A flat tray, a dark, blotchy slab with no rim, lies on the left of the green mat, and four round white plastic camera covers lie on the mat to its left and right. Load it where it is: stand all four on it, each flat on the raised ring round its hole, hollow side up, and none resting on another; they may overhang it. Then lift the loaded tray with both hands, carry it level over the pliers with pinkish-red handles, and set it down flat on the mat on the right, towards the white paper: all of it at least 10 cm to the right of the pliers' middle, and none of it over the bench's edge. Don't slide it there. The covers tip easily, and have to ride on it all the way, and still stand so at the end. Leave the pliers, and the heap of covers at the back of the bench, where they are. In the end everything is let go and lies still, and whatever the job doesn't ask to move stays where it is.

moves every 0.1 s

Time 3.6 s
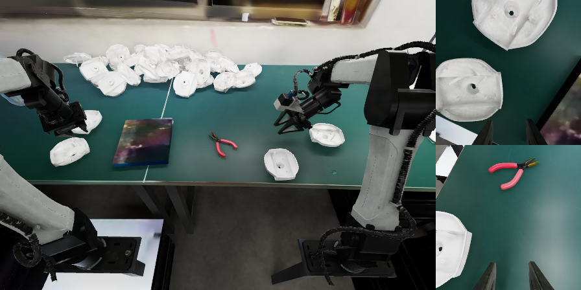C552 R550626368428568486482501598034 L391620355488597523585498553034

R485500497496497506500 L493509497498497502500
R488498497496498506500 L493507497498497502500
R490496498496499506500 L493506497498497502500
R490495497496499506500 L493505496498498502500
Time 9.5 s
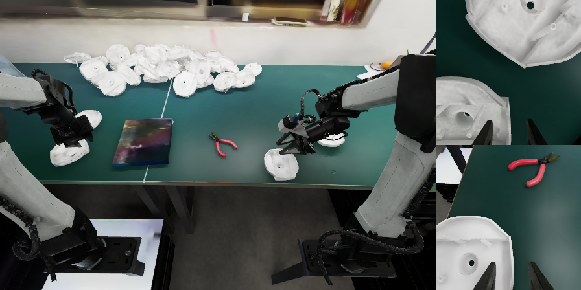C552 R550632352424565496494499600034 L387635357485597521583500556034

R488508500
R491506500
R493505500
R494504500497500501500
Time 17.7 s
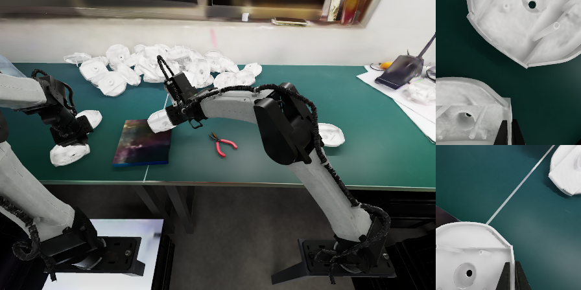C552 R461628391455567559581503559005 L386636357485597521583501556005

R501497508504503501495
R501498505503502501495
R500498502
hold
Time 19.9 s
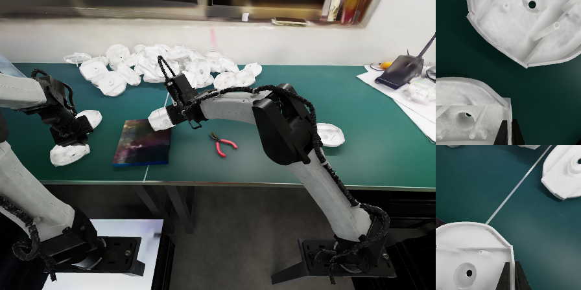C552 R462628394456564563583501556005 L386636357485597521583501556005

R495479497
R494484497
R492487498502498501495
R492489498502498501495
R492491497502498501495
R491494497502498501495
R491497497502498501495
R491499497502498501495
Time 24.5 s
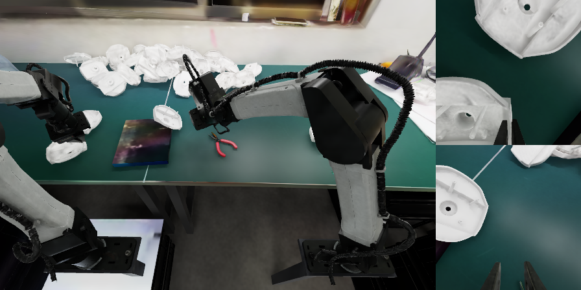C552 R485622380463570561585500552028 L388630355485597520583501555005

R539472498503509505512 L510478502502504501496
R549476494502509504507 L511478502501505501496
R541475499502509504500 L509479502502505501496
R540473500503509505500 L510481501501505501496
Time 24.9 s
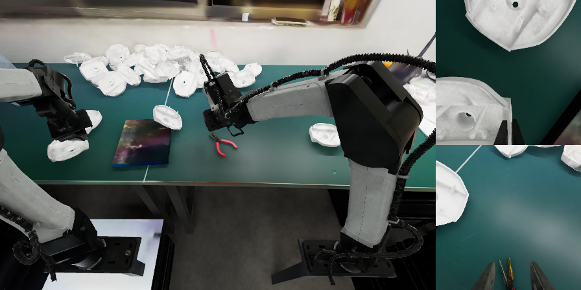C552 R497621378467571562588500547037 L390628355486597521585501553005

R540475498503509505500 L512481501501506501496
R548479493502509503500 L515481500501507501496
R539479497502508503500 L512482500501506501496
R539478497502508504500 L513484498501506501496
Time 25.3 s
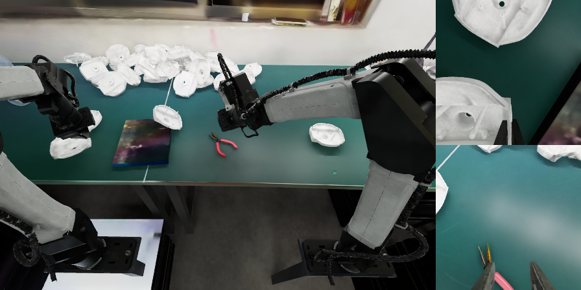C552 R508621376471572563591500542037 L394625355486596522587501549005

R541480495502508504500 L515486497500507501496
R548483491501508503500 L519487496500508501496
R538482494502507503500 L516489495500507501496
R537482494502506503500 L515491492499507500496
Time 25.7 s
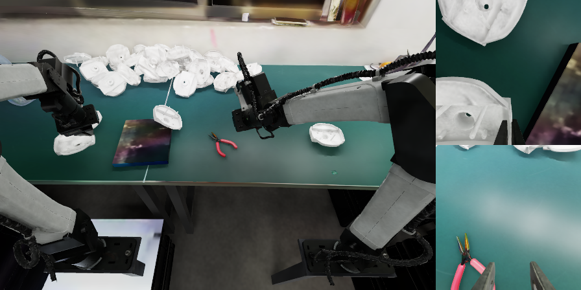C552 R520620375475572565594501535037 L398623356487596525590501545005

R539484492502506503500 L516493491498507500496
R547486490501507502500 L519494490498508500496
R539485493501506502500 L517494491498507500496
R537485493502505502500 L517494491499507500496
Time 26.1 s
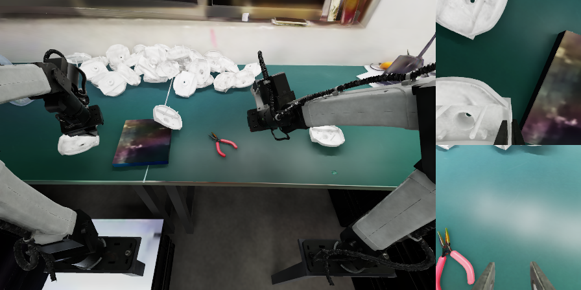C552 R533618373479572566596502528037 L403622355488596525592501539005

R539488489501505501500 L517493492499507501496
R547491486500506500500 L520494491499508501496
R537490490500505500500 L516494493499507501496
R536490489500504500500 L515494492498507500496
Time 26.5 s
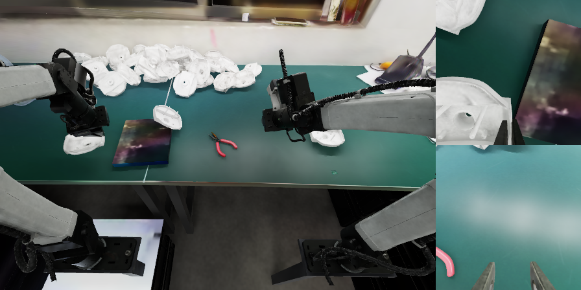C552 R545617372483572567597503522037 L408621354489596526594501534005

R539494485498504500500 L515494491498507500496
R548497482497505499500 L519494491498508501496
R539496484498504499500 L516494491499507501496
R536496483498503499500 L515494491499507501496
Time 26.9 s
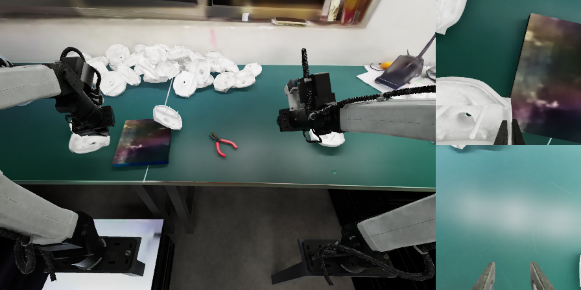C552 R557617371487572568599502516037 L413620353491596527596501528005

R537498481497503500500 L515495490498506501496
R543498480496504500500 L518495491498507501496
R536498482497504500500 L515495491498506500496
R533498481497503499500 L514496491499506500496
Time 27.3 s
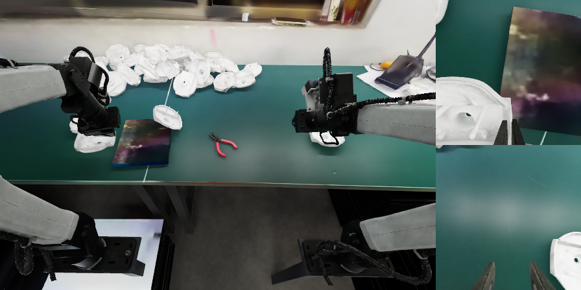C552 R570616369491573568599503510037 L418620352492596527598502522005

R534500480497502500500 L514496490499506500496
R541500479496503500500 L519496490499507500496
R534500481497503500500 L515496492499506500496
R530500480497502500500 L515497493498505501496
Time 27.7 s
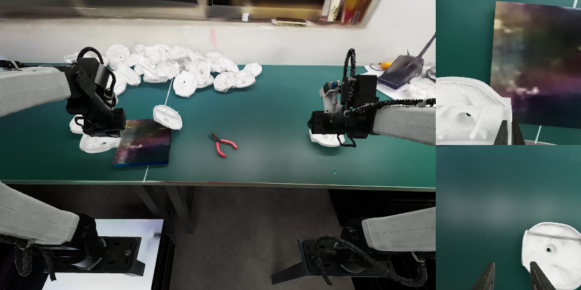C552 R582617366496574567600502504037 L423619351494596527599502516005

R531500479496502500500 L515498492498505501496
R537500479496503500500 L518499492498506501496
R531499481497503500500 L513499492499505500496
R528498483497502500500 L511501493499503500496
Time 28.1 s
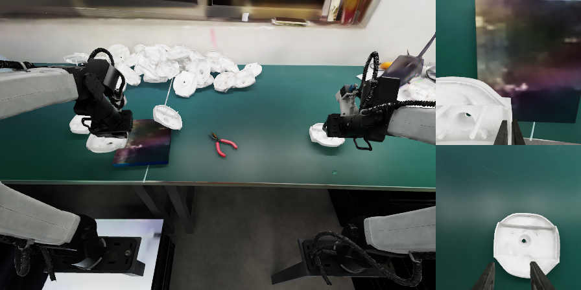C552 R594618363500576565600501498037 L427620350495596527599503510005

R529499484498502501500 L512504494499503500496
R535499484498503501500 L515504495499504500496
R529498486498503501500 L512503497500503500496
R521504493 L508506500
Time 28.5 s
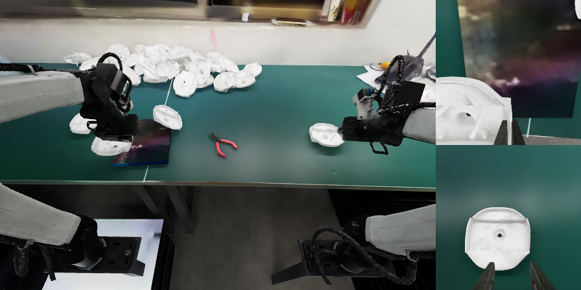C552 R606619360504576564600501493037 L431622348496597525600503505005

R515507499497499501500 L505508503
R515507502498500501500 L505508505
R517501505 L504508506
R515495507503501499500 L504508506
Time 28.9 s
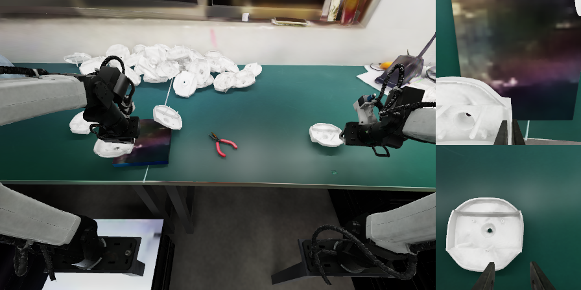C552 R610625359503580560600502492037 L432624348496597526600503505005

R514493508504501499500 L503509506
R512492507504501499500 L503508505
R509491506504501500500 L503506505
R506489505503500500500 L503507504
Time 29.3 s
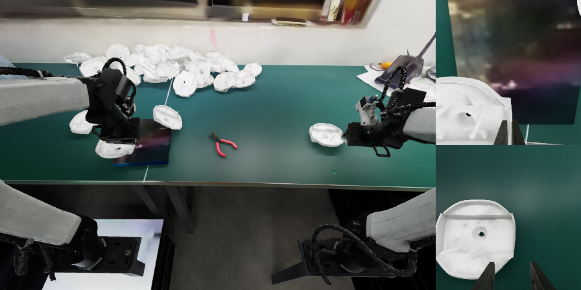C552 R612626360504580560600502491037 L432625349496596526600503505005

R504488504503500500500 L502509504
R504488504503500500500 L502510503
R503489502 L501509503
R503490502 L502507503
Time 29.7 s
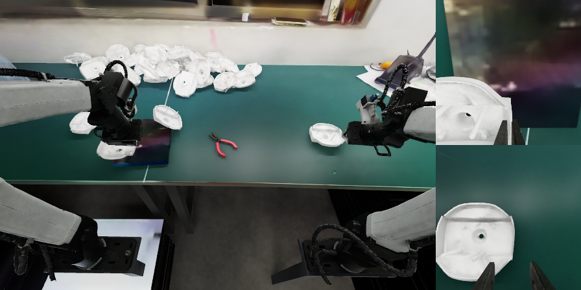C552 R613625361504579561600502492037 L432627349496597526600503505005

R503491501 L502507504
R501493500 L502506503
R500495499 L502505503
R499496499 L502504503
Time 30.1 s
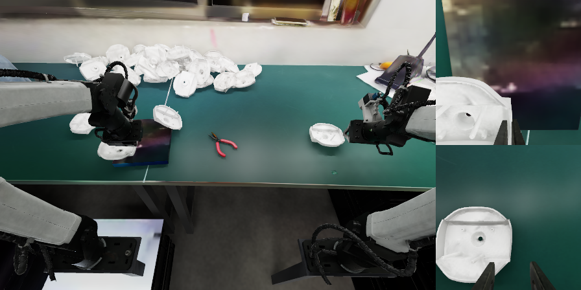C552 R613624362504578562600502492037 L433628349496596526600503505005

R499496499 L502504503
R499497498 L501504503
R499498499 L501503502
R500499499
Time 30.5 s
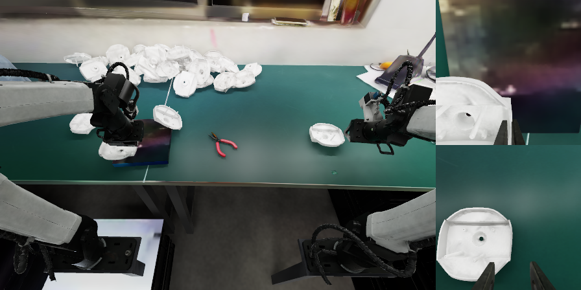C552 R613623361504578563600502492037 L433629349496596526600503506005

hold
hold
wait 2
L500503500
L500507500
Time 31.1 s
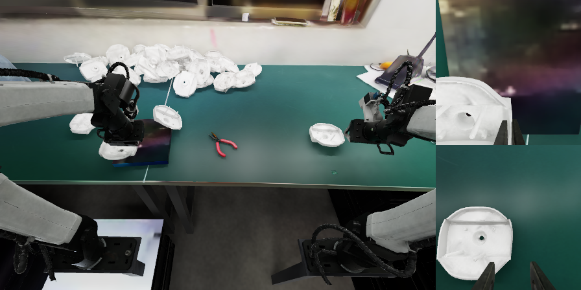C552 R613623361504578562600502492037 L433629350496596526600503506005

L500506500500501500522
L500504500500501500522
L500500501500501500516
hold
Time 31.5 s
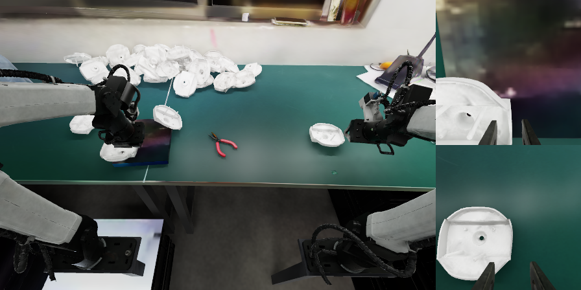C552 R613623361504578562600502492037 L433630350496596526600503506026

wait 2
L500493500
L500486499
L500475498
L501465498
L504454501502500503500
L507447501502500507500
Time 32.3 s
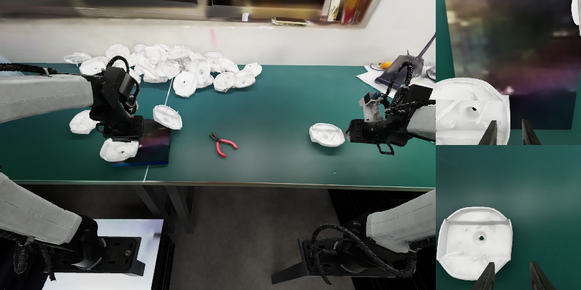C552 R613623361504578562600502492037 L433625351495596527600504505026

L513454508503499513500
L514464514503497519500
L514481518502494524500
L511493521501492527500
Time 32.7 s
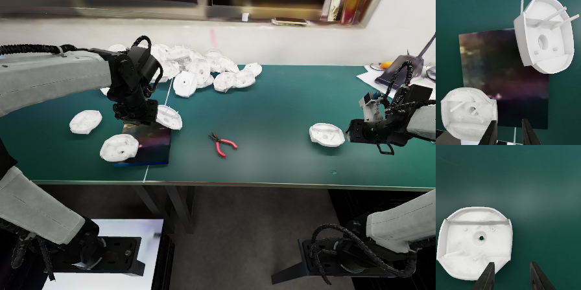C552 R613623361504578562600502492037 L443614359480592533598520503026

L509496523502491529500
L507492526505491529500
L499488517505492522500
L497488514504493521512
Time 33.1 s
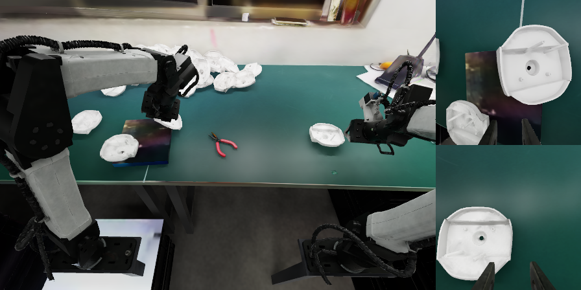C552 R613623361504578562600502492037 L450615368459584535591542507028

L497487512503493520512
L501488515503494520506
L498492506501496516500
L496491501500497515500
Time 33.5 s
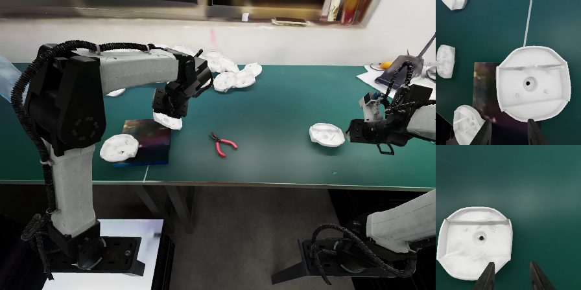C552 R613623361504578562600502492037 L452615373446576537584553513037

L494489502500497514500
L496489506501497513500
L497492503500497513500
L496492501499497513500
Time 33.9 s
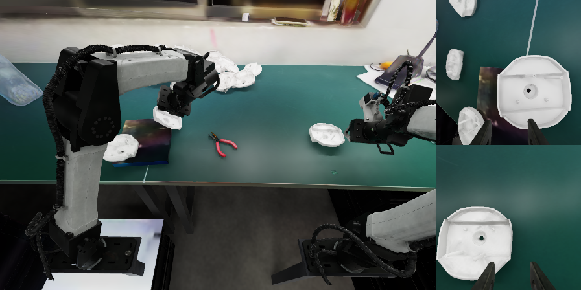C552 R613623361504578562600502492037 L454615376441571538580558515037

L496492501499498512500
L496491501499498512500
L495491500499498511500
L494491498499498509500
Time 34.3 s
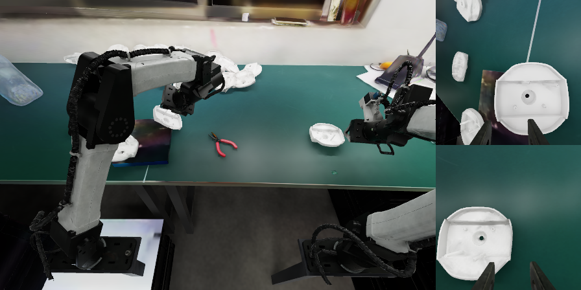C552 R613623361504578562600502492037 L455615379435566538575563518037

L493492495498499508500
L492492494498499507500
L493492495498499506500
L493493495498500506500
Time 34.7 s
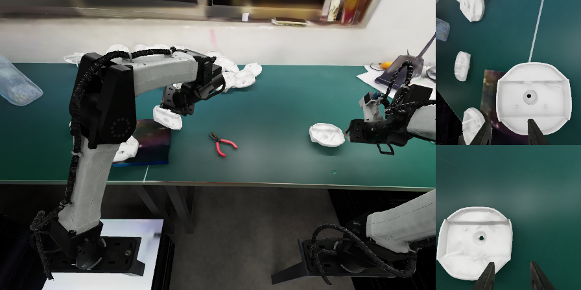C552 R613623361504578562600502492037 L455614379434565537574565518037

L494493496498500506500
L495494496498500505500
L496496496498500504500
L497498497498500502500
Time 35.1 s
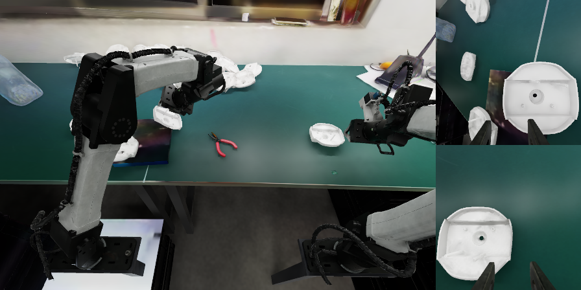C552 R613623361504578562600502492037 L454612378431563537571568518037

L498500498
hold
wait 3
L494504502
L488507503
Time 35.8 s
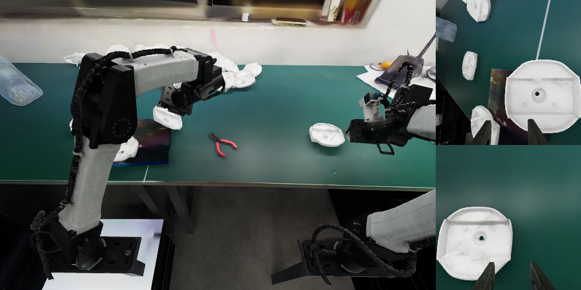C552 R613623361504578562600502492037 L453613377431563536571569516037

L486509504501501499500
L485508505
L487502508504500497500
L491495510506500496500
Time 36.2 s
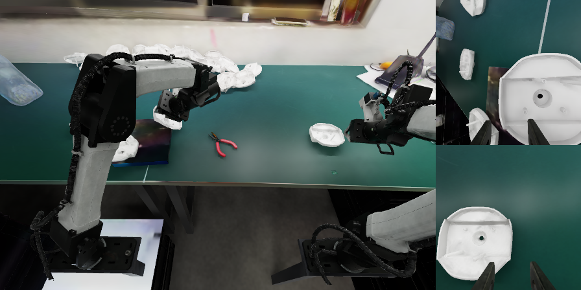C552 R613623361504578562600502492037 L450618377429562533569571513037

L493492510506501496500
L494492508506501496500
L493491507506501497500
L493489507506500497500
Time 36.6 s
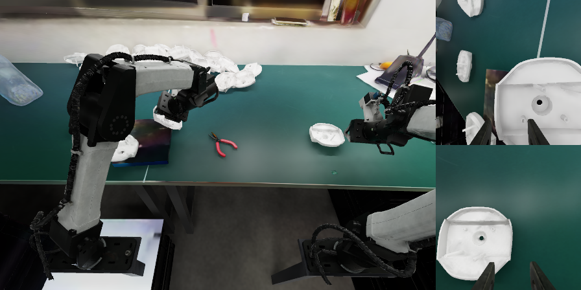C552 R613623361504578562600502492037 L448621378430563534570571513037

L492489507506500497500
L491490508506500496500
L491491507505500497500
L491490507506501497500
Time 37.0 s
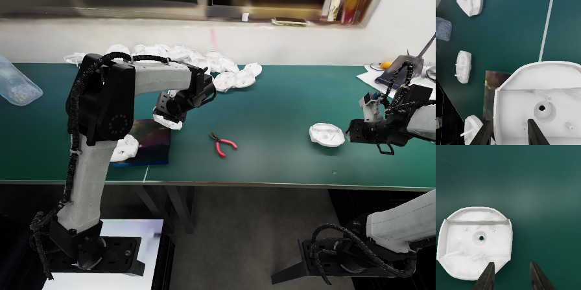C552 R613623361504578562600502492037 L447622379430563534569571514037

L491490508506501496500
L491491508506501496500
L493489508506500496500
L495487507506500496500
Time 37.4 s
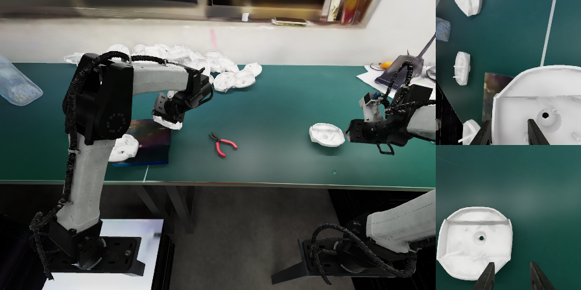C552 R613623361504578562600502492037 L445624380430563534570571513037

L497486505506500496500
L498485505506501497500
L498485505506501497500
L497486504506500497500
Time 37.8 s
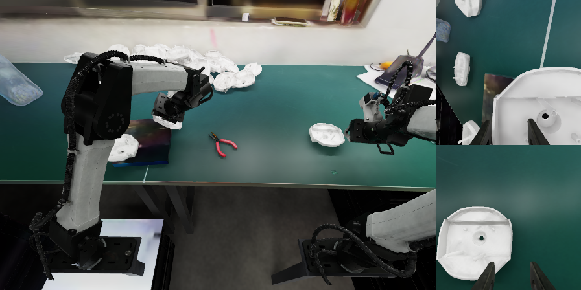C552 R613623361504578562600502492037 L445623380430563534570570513037

L498486504505500497500
L498490504504500498500
L499497502
hold
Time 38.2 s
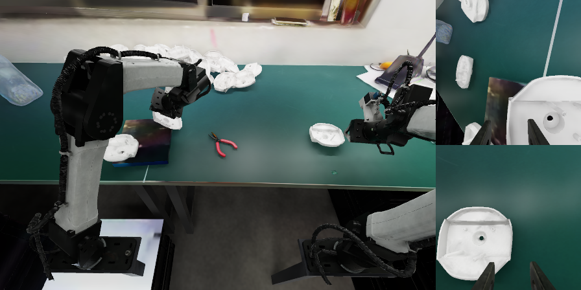C552 R613623361504578562600502492037 L444619382432563538572567517037

L500503499
hold
hold
hold
L500501500499500500463
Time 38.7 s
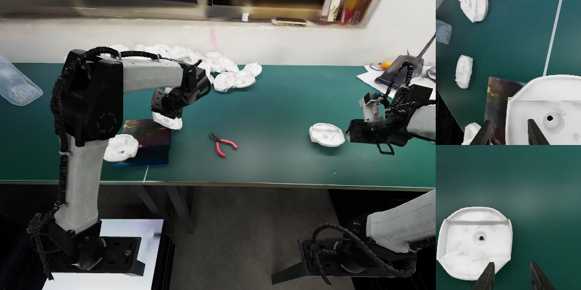C552 R613623361504578562600502492037 L444620382432563538572567517026

L500501500499500500463
L500501500500500500485
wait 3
R500508506 L500493500500500499496
R501515513 L500485500500500497496
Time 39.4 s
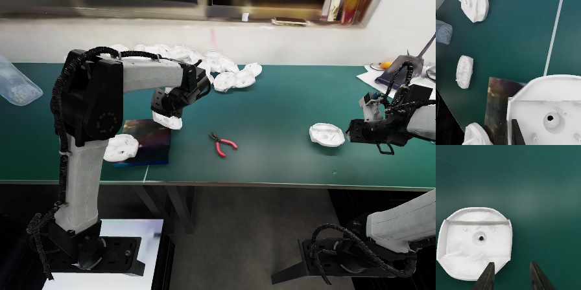C552 R614624362504578562600502492037 L444620382432563538572568517005

R501519517500501500500 L498484500501502493496
R502519518 L496482500501503488496
R502514518 L495485500503504481496
R501512519502501499500 L496492502503505477496
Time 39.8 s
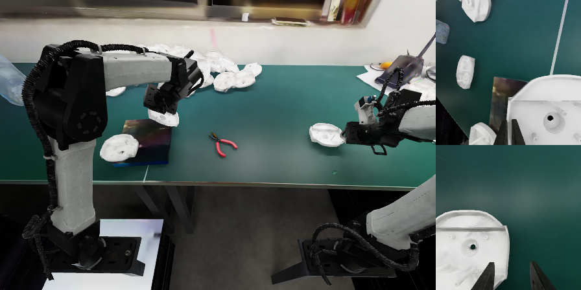C552 R615630365503579561600502491037 L440615380438568539577562516005

R500512518 L499501504503507474496
R500514517 L503506507504508472496
R499510512 L506507508505509471496
R499506509 L508505510506510470496
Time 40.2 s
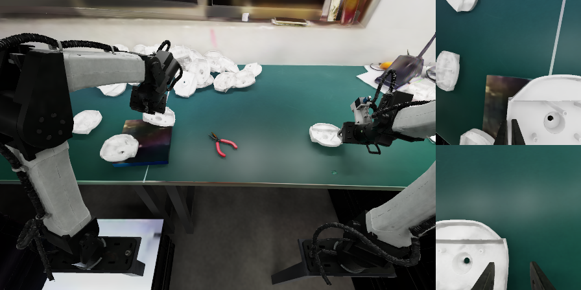C552 R615633369503579562600502492037 L435618379455579541589543514005

R498502506 L510504512508510469496
R498502505 L510503513508511468496
R497503504 L512507512508510472496
R497503503 L514508511508510477496
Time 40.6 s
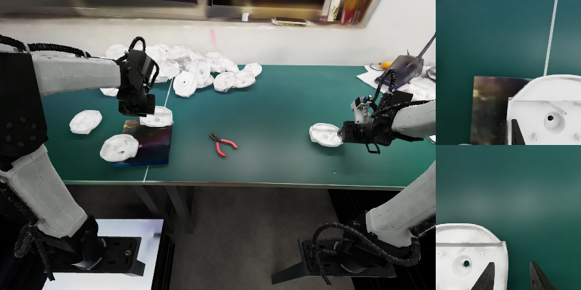C552 R615633369504578562600502491037 L432622378476587544597521512005

R497503503 L516508510508509482496
R499503501 L516505511507508485496
L514500512508507487496
L512496513508506488496
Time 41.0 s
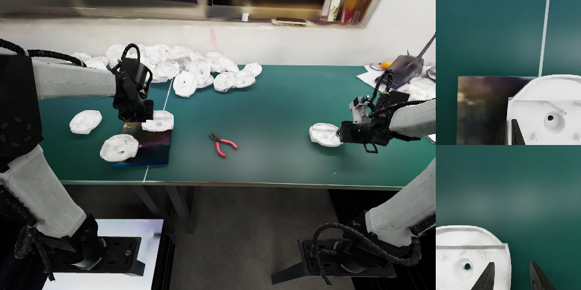C552 R615634370504578562600502491037 L433628378486588545599512509005

L512496511507505490496
L513496511507504492496
L513496511506504493496
L512498511506504493496
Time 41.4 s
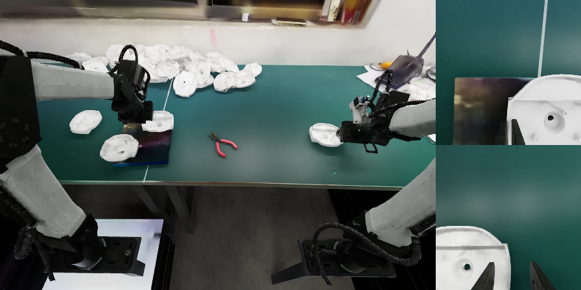C552 R615634370505578562600502490037 L433628378488587547599509508005

L512498510505504493496
L512500509504504494496
L511499509504503494496
L511499508504503494496
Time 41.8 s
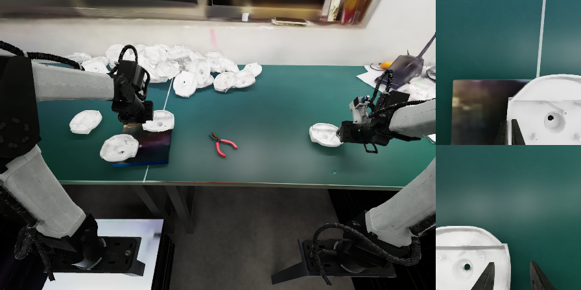C552 R615634370505578562600502490037 L433628378489587548599508508005

L511499508504503494496
L511499508503503494496
L511499508503503494496
L510499507503503495496
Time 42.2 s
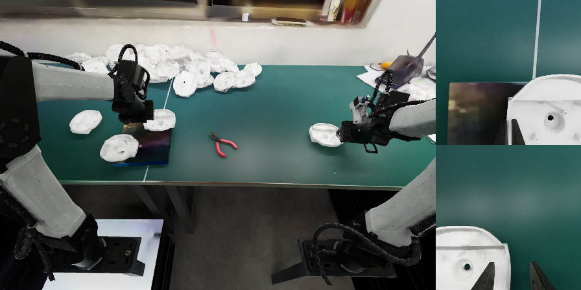C552 R615634370505578562600502490037 L435628380492586550600506507005

L507500505502502497496
L504501502
L502502500
L501502499
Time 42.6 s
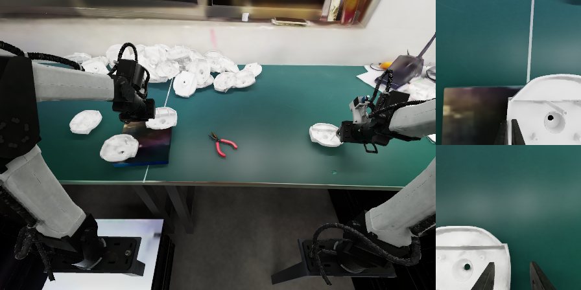C552 R615634370505578562600502490037 L436628381494585552600503506005

L500502499
L500502499
L500502499
L500502499
L500502499
L500502499
L500502499
L500502499
L500502499
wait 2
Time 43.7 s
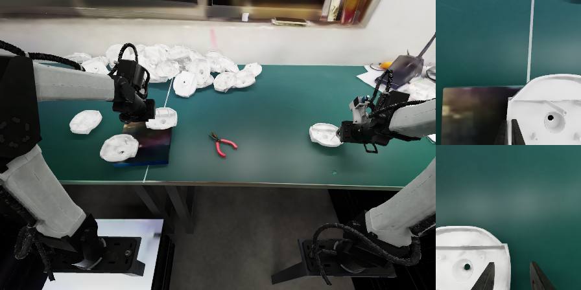C552 R615634370505578562600502490037 L436628381494586551600503506005

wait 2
L500504499
L500508499
R500500500500500500462 L500507499500500500522
R500500500500500500462 L500505500500500500522
R500500500500500500485 L500503501501500499515
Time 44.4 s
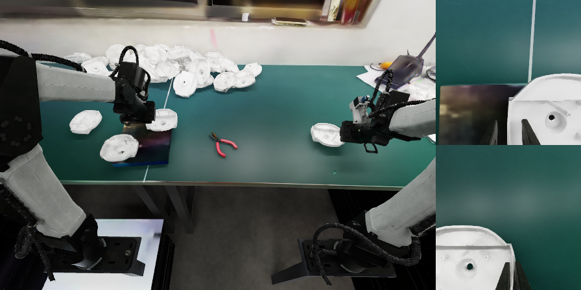C552 R615634370505578562600502490005 L436630380494586550600504506025

R500500500500500500495 L500501502
R500500500500500500495 L500500502
R500500500500500500495 L500500502
R500490500 L500493501
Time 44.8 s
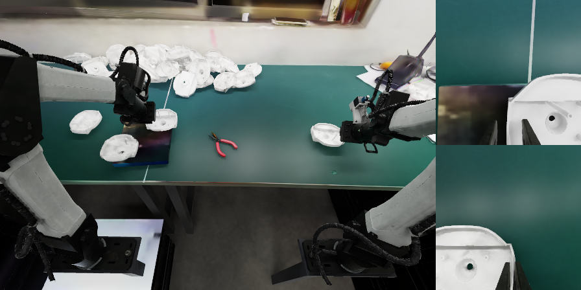C552 R615634370505578562600502490005 L436630380494586550600503506025

R500480500 L500486500
R490469499 L500476498
R480459498501499500495 L500467496
R467460497502498499495 L499459494501499500500
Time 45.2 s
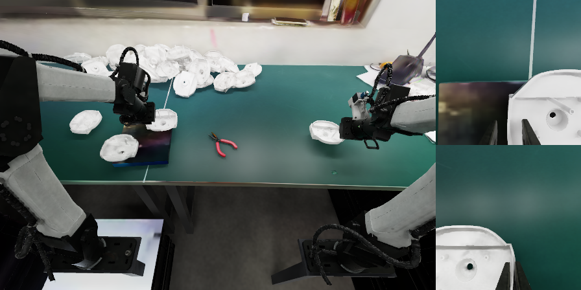C552 R612630370503579561600502492005 L436630379494587549600504506025

R461467495501498500495 L497450495502497499500
R462478492500499500495 L495449495502496499500
R462487489498500500495 L490457493500493497500
R462492486498501500495 L485466491498489496500
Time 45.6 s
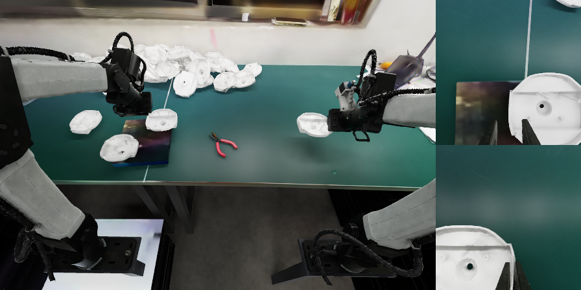C552 R596621372499577564600501500005 L435620379494587550600503507025

R461496484498501500495 L479472489496486495500
R474499484498503501495 L482475491497488496500
R476498485498503500495 L482477492498487496500
R473497486498503500495 L482479492498486495500
